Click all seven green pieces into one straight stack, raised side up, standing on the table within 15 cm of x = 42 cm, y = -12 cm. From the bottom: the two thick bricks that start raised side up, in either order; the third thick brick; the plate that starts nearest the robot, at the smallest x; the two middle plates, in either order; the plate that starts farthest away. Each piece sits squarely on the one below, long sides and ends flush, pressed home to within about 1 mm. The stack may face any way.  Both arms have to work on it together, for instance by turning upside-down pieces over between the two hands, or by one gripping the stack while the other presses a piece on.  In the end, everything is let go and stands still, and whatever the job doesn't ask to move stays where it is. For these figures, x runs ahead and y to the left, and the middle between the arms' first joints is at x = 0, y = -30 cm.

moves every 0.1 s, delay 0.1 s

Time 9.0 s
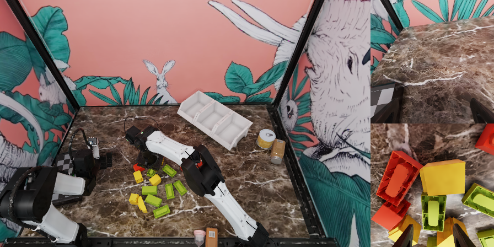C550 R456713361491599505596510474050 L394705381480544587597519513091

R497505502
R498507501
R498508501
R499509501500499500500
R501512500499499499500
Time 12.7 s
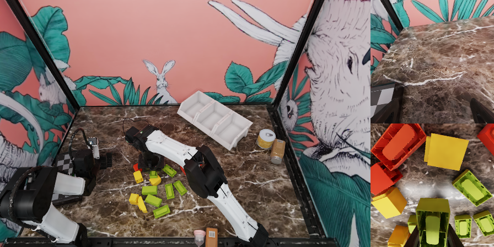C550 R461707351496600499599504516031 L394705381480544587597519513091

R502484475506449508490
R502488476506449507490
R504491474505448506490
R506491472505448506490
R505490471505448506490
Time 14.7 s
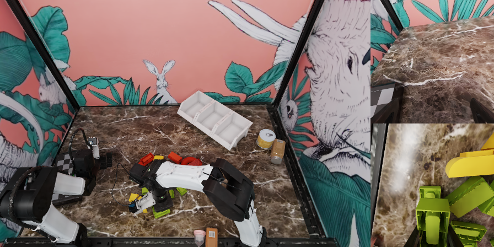C550 R472710318496600494462504592031 L394705381480544587597519513091

R502505494
R502505494
R502504494
R502504494
R502504494
R502504494
R502504494
R502504495
R501503497
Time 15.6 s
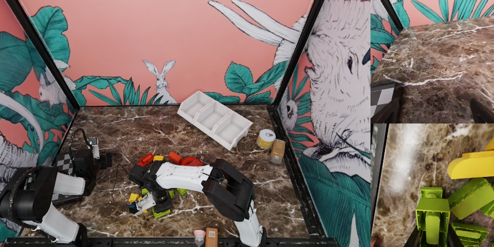C550 R472712317497600494461505592031 L394705381480544587597519513091

R500501498
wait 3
R499500499
R496500500500499502490
R496500500
R495500500
R498504499499499500490
R500507499
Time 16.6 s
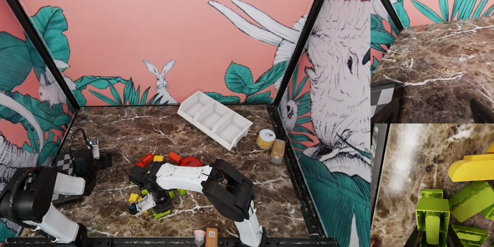C550 R471712317496600494460504592031 L394705381480544587597519513091

R501512498498499497490
R503516498497499496490
R503517498497500495490
R503515498497500496490
R504516498497500495490
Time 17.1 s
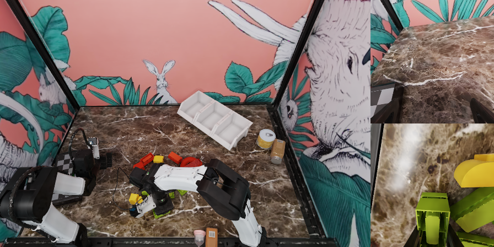C550 R472715316499600492459507591031 L394705381480544587597519513091

R505520497497500494490
R506521497497500493490
R507523496496500493490
R504511498498500497490
R500500499500500501490
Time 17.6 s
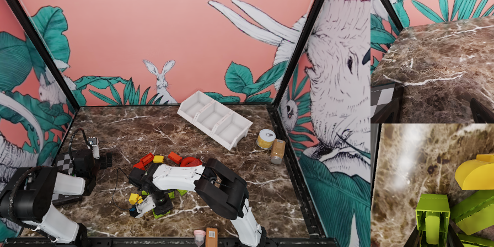C550 R472716316501600491459508591031 L394705381480544587597519513091

hold
hold
hold
hold
hold
hold
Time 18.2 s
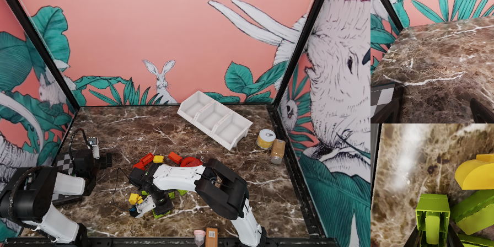C550 R472716316500600492459508591031 L394705381480544587597519513091

hold
hold
R501489499500500502490
R501477499501500504490
R501459500502504506490
R501442503504508509490
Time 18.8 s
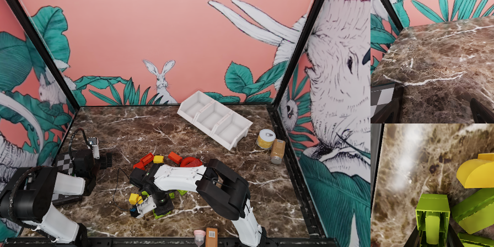C550 R473714316499600492459507591031 L394705381480544587597519513091

R501448507503521508490
R502462512501533506490
R502479516499543503490
R504487518498548502490
R504488520499551502490
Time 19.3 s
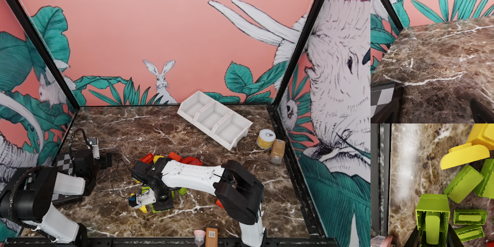C550 R473705317491599495489505599031 L394705381480544587597519513091

R504488520499552503490
R503486520500552504490
R503485522501552504490
R502485523501553504490
R502486524502553504490
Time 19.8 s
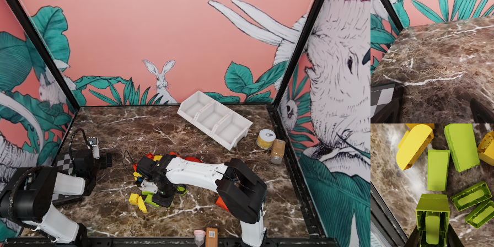C550 R475705321489599496545508589031 L394705381480544587597519513091

R504487525502553503490
R504486525502553503490
R504485525503552503490
R504485525503551503490
R504496526503541501490
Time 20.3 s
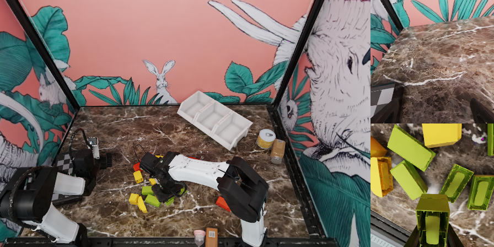C550 R476705326489599499587510549031 L394705381480544587597519513091

R504506527503531499490
R504510525503521499490
R504514522503513497490
R503509518503508498490
R502502516504506498490
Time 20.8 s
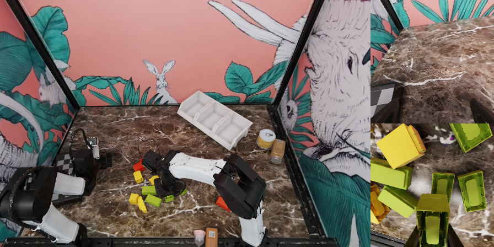C550 R477710330490599500596510528031 L394705381480544587597519513091

R502497514505505499490
R502496514505505499490
R503497513504505499490
R503497513504504498490
R504497512504504498490
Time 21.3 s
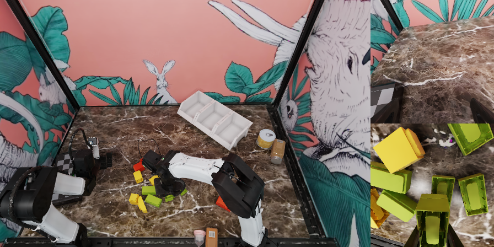C550 R476710331489599501596511527031 L394705381480544587597519513091

R504497512504504498490
R504497512504504498490
R504497512504504498490
R504497513504504498490
R503497511504504499490
R501496509503503499490
R500497506
R499496506
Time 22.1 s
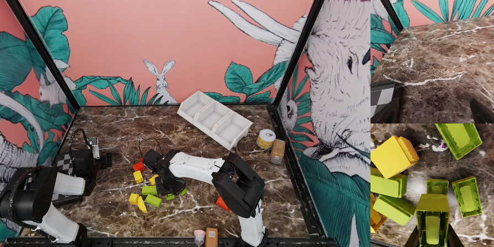C550 R478710332490599503596509525031 L394705381480544587597519513091

R499496505
R499496505
R499496505
R499496505
R499496505
R499496505
R498497504
R499498503
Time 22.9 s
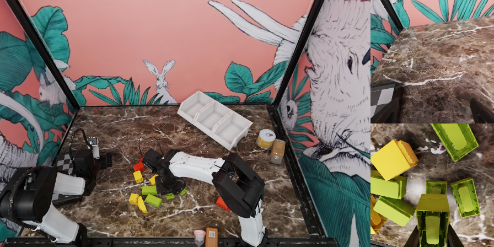C550 R477709333490599505597508524031 L394705381480544587597519513091

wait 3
R498500503500501501490
R497499507501501503490
R496499508502501503490
R495499507502501503490
R495503503501500502490
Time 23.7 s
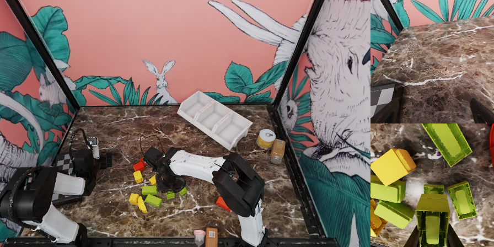C550 R478709335490599506597508522031 L394705381480544587597519513091

R496507502500500500490
R498512500499500499490
R500516499498500497490
R500515499498499497490
R501515499498499497490
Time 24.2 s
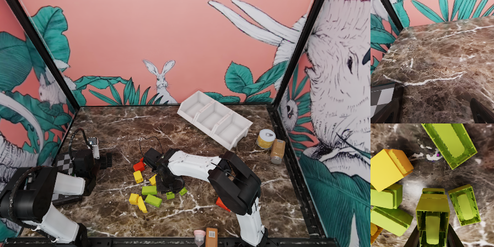C550 R478713335492600504597507522031 L394705381480544587597519513091

R502517498497499497490
R503520497497499496490
R504521496497499496490
R506523495496499495490
R503511497499499499490
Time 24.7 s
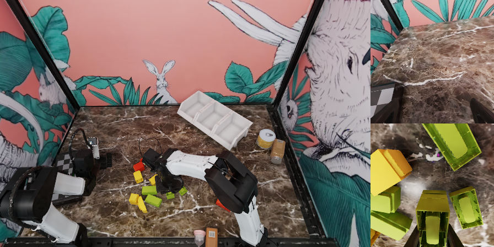C550 R477714335494600503597505522031 L394705381480544587597519513091

R500499499501499502490
hold
hold
hold
hold
hold
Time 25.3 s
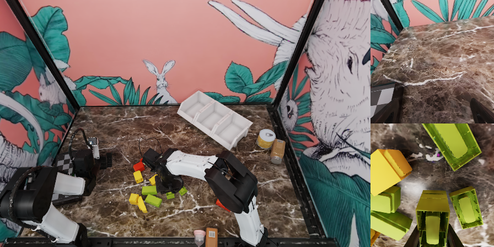C550 R477714335493600503597506522031 L394705381480544587597519513091

hold
hold
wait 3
R500508500
R500516500
R500521500499500499490
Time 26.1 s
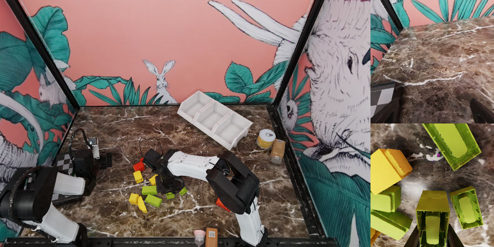C550 R478714335492600504597507522031 L394705381480544587597519513091

R500527500
R500530500
R500533500
R500518500
R500502500
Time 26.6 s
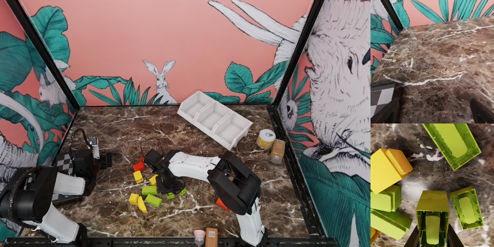C550 R478714335491599505597508522031 L394705381480544587597519513091

R500503500498500498490
R500504500498500498490
R499504501
R499504501
R499504501
R499504501
R499504501
R500504500
R500504500
R500503500
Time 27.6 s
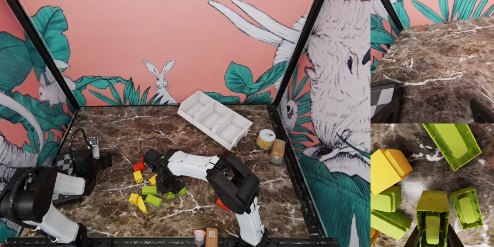C550 R478714335492600503597507522031 L394705381480544587597519513091

R500504500
R500504500
R500503500
R500511500
R500518500499500498490
R500524500
R500530500
R500534500
R500538500
R500520500
R500502500
R500502500
R500503500
R500503500
R500503500
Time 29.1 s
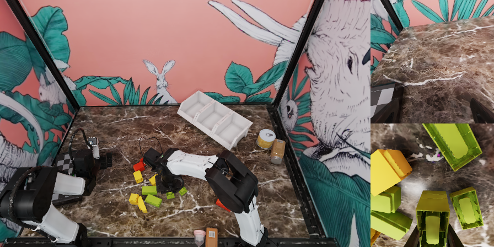C550 R477714335493600502597506522031 L394705381480544587597519513091

R500503500
R500503500
R500503500
R500503500
R500503500
R501503500
R501503500
R501503500
R501503500
R501490500502500501490
R501476500503500503490
R506458499505496505490
R511441500507491507490
R522444499507478507490
R532457499506466504490
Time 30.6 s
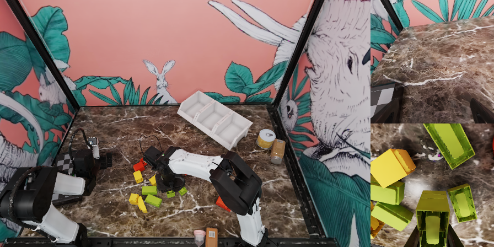C550 R479705336489599506595509530031 L394705381480544587597519513091

R533486500502467499490
R528508499498471496490
R516512500497480498490
R507511501497487500490
R501504499498492501490
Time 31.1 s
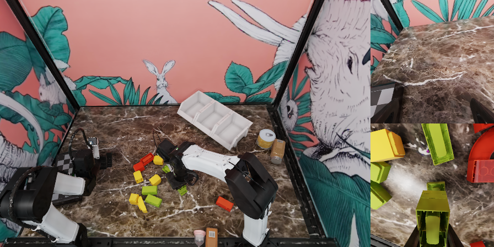C550 R489707338493600503583504555031 L394705381480544587597519513091

R498497497499495503490
R498492496499497503490
R498491495499498503490
R499491495499499503490
R499491495499499503490
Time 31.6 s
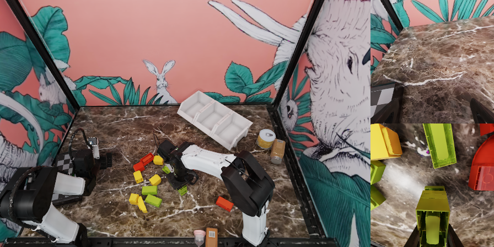C550 R489709339492600504581504559031 L394705381480544587597519513091

R499491495499499503490
R499491495498499503490
R499491495498499503490
R499491495498500503490
R499491495498500503490
R499491495499500503490
R499491495499500503490
R499493496498499503490
R500494496498499502490
R500495497498499502490
R500495497498499502490
R500495497498499502490
R500496496498499502490
R500498496497499502490
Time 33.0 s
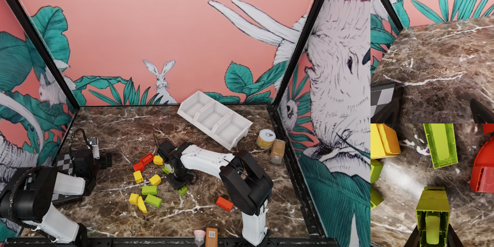C550 R489710339493600503580504559031 L394705381480544587597519513091

R501501495497500501490
R502505494496500500490
R503509493495500498490
R504512492494500497490
R505516491493500496490
